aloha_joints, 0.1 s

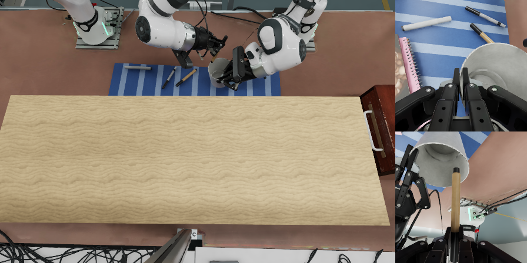R joints 37 13 21 -117 67 137 69, 258 107 275, -36 69 -62, -88 -47 0, 14. L joints -20 7 -19 -142 -83 145 120, 343 113 146, -10 -71 -69, -99 0 14, 7. Camera 880 27 1034, -32 -1 -95, -1 100 -1
[-0.352, 0.124, -0.335, -2.477, -1.449, 2.530, 2.097, 0.08, 0.654, 0.232, 0.361, -2.040, 1.163, 2.394, 1.209, 0.16]

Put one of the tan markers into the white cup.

[-0.352, 0.124, -0.335, -2.477, -1.449, 2.530, 2.097, 0.00, 0.628, 0.392, 0.384, -1.946, 1.284, 2.365, 1.041, 0.01]
